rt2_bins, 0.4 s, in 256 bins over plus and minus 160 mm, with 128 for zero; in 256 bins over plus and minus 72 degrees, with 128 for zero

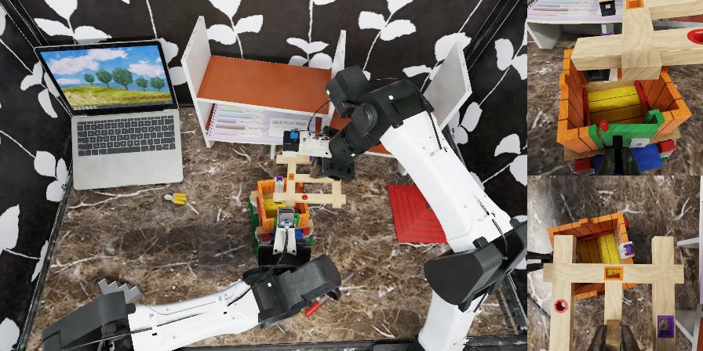R 354 -82 236, 6 39 -92, 99 -12 1, 12. L 260 -15 142, 87 -7 -49, -7 -100 0, 8. Camera 22 40 818, 49 -2 -87, -3 -100 1

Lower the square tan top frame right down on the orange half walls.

0 120 147 103 128 130 136 255 128 128 128 128 128 128 255
